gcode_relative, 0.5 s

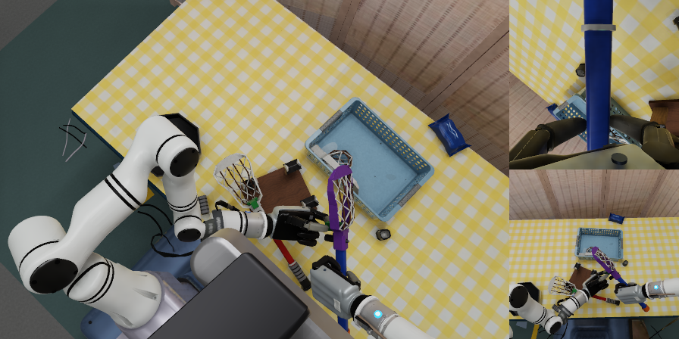R 326 -176 208, 60 -12 -79, -47 75 -47, 21, tips -10 80 127, -9 126 135, -15 89 80, -33 88 75, -52 93 72. L 377 -89 235, 32 -75 58, 60 -31 -73, 14, tips -7 82 127, -5 121 134, 5 90 80, 22 91 75, 41 97 72. Camera 210 -18 1110, 17 16 -97, 67 -74 0

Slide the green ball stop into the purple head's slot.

T1 G91 G1 X-0.9 Y1.8 Z0.2 A0.3 B0.1 C0.3 S0.0
T2 G91 G1 X0.1 Y0.2 Z0.1 A0.0 B-0.5 C0.3 S0.0
